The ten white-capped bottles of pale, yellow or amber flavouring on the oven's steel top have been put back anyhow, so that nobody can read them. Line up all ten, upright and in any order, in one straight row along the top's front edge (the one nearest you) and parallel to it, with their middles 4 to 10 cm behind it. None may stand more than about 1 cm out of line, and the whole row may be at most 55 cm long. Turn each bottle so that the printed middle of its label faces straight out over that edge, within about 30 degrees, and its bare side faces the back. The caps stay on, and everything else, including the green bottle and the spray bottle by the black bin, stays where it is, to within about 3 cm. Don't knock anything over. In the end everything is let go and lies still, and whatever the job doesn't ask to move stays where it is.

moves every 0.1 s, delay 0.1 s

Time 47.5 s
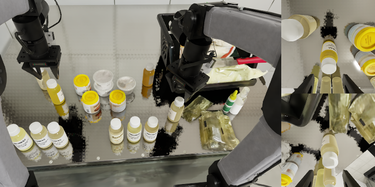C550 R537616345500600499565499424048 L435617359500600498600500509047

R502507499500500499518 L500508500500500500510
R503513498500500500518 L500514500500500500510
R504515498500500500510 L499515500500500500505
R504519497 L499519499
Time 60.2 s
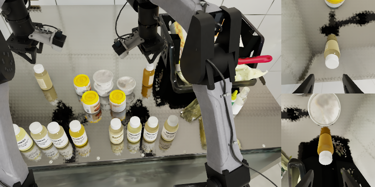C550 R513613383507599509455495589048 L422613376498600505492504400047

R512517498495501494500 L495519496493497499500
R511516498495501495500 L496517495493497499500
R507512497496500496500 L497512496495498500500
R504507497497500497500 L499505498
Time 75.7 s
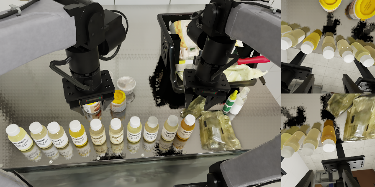C550 R544607327499599485600500490048 L476606320500600498594501533047

hold
hold
hold
hold
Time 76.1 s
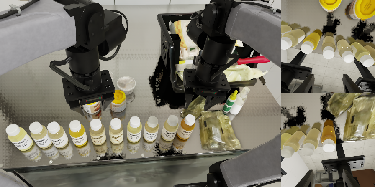C550 R544607327499599485600500490048 L476606320500600498594501533047

hold
hold
hold
hold
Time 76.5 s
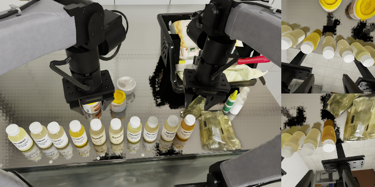C550 R544608327499599485600500490048 L476606320500600498594501533047

hold
hold
hold
hold
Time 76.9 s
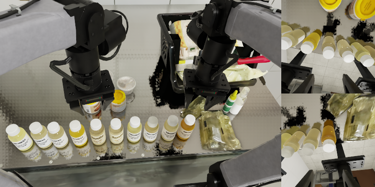C550 R544608327499599485600500490048 L476606320500600498594501533047

done
